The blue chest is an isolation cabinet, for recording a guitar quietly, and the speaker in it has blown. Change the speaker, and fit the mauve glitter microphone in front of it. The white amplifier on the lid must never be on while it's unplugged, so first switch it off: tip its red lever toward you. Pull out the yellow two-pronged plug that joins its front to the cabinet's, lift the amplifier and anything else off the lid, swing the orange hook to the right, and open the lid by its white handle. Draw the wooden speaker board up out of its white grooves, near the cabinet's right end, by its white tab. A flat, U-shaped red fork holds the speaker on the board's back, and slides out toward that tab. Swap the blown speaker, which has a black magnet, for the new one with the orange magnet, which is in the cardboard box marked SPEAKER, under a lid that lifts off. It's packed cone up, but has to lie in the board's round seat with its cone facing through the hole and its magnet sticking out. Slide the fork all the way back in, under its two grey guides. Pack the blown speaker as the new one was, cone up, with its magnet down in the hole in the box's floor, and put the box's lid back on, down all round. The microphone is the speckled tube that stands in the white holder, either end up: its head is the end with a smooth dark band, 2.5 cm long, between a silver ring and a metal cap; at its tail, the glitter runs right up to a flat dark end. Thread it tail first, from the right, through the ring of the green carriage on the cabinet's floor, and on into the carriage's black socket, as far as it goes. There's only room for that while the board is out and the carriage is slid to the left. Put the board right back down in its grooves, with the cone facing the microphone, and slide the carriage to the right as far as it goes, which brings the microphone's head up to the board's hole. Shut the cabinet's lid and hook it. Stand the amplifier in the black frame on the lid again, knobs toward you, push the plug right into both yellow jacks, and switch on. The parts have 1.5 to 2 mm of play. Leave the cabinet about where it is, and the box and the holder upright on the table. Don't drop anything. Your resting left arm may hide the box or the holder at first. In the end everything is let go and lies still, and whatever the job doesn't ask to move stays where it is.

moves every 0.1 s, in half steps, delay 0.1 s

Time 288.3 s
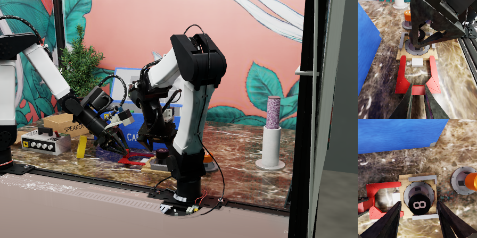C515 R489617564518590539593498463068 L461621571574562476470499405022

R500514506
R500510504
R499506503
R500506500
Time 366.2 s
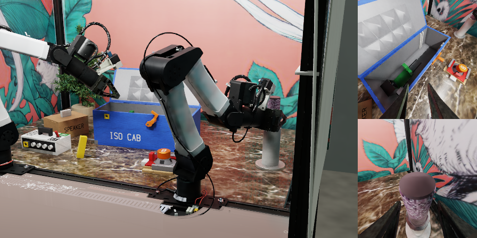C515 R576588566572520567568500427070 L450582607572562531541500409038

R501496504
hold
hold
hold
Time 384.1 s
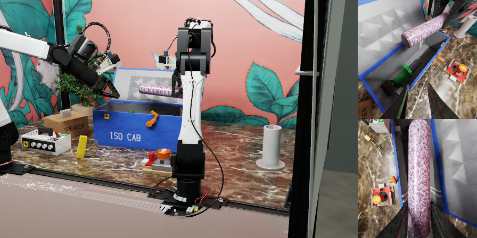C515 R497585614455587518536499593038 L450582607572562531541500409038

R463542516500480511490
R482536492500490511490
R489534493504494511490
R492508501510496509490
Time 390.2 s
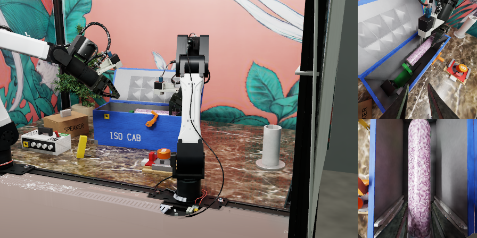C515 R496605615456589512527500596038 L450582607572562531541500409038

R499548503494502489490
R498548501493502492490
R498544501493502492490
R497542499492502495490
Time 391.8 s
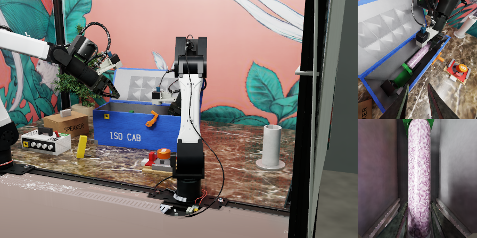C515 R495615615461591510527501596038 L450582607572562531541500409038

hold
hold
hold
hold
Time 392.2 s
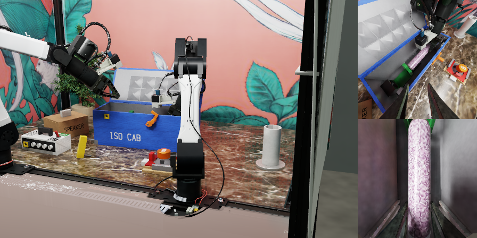C515 R495616615461592510528501596038 L450582607572562531541500409038

R498494501501500504490
R496492501503500507490
R496492501503500507490
R496494501503500507490
R496492500502500506490
R496490500502500506490
R496490500502500506490
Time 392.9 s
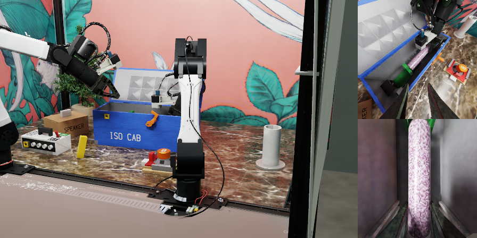C515 R495616615461591510528502596038 L450582607572562532541500409038

R496490501
R498492501
R500492500
R501492502
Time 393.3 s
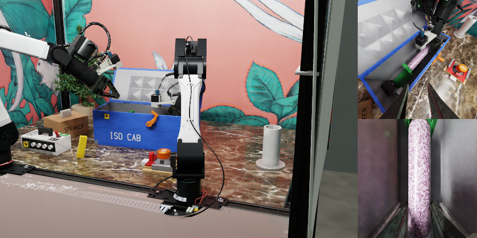C515 R494616615459591510527502596038 L450582607572562532541500409038

R503494501
R503492501
R503492501
R503494501
R503494501
hold
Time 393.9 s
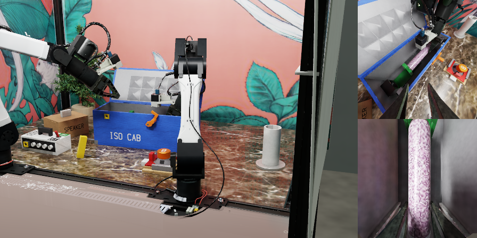C515 R494615615459590510527502596038 L450582607572562532541500409038

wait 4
R499502503501500497490
R497504503
R497504503
R497504503
R499504503
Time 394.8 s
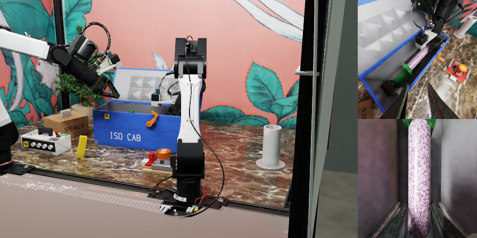C515 R494615615459590511528501596038 L450582607572562532541500409038

R498504501
R498504501
R498504501
R498504501
hold
R502504499
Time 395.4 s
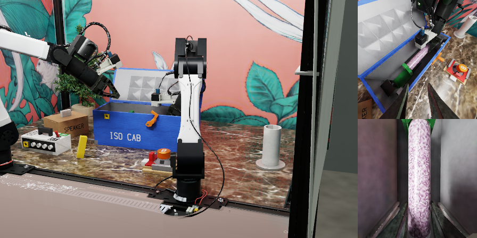C515 R494615616459590512528500596038 L450582607572562532541500409038

R502504499
hold
hold
hold
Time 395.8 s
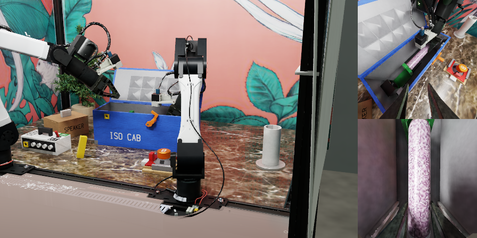C515 R494615616460591512528500596038 L450582607572562532541500409038

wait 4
R495502498497498499490
R494504496497496497490
R495502498
hold
hold
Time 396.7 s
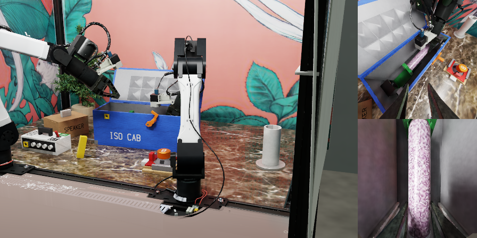C515 R494615615460591511527500596038 L450582607572562532541500409038

hold
hold
hold
R499504503
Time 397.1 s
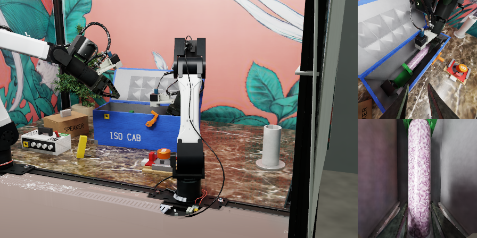C515 R494614616461591511527500596038 L450582607572562532541500409038

R500508500
R499508498
R499508498
R500508500
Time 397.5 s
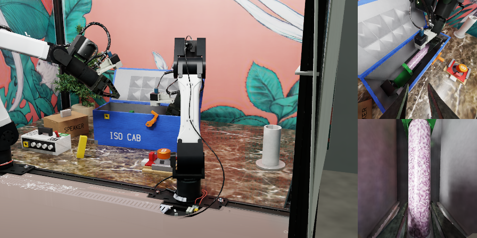C515 R494615616461591511527500596038 L450582607572562532541500409038

R500506500
hold
hold
hold
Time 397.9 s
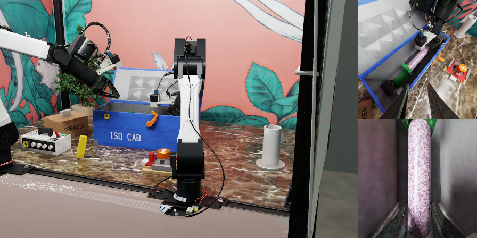C515 R494616616461591510526501596038 L450582607572562532541500409038

hold
R498498501
R496498501
R494498502
R493498503
R493496503
R493498503
R494498502
hold
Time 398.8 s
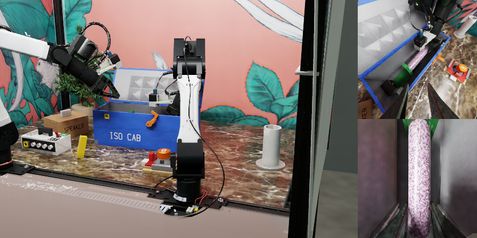C515 R493615616461591511526500597038 L450582607572562532541500409038

hold
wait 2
R496502501499504503490
R496504500
R494504500
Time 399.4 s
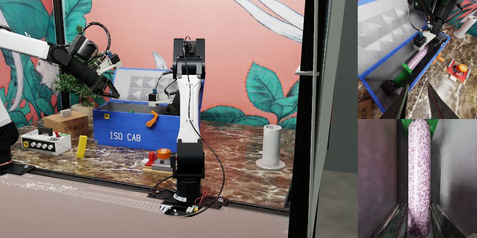C515 R492615616461591511527500596038 L450582607572562532541500409038

R493504498
R491506499499502503490
R491506499
R493506498
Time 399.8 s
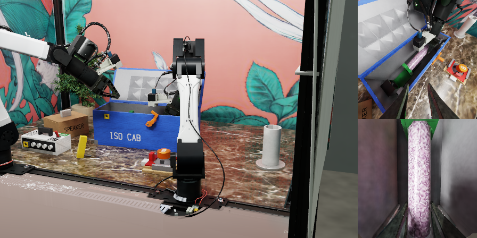C515 R491615616461591510527501596038 L450582607572562532541500409038

R495506498
R497506499
R497506499
R497506499
R497506499
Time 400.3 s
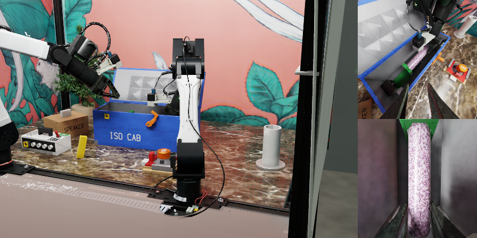C515 R491615616461591511528501596038 L450582607572562532541500409038

R497506497
R497504499
hold
hold
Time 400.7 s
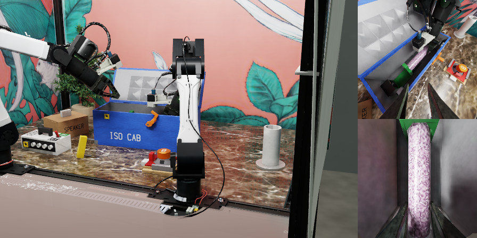C515 R491616616460591511528501596038 L450582607572562532541500409038

hold
R493502498501502504490
R485504501502502506490
R478504504503502507490
R475500507502502506490
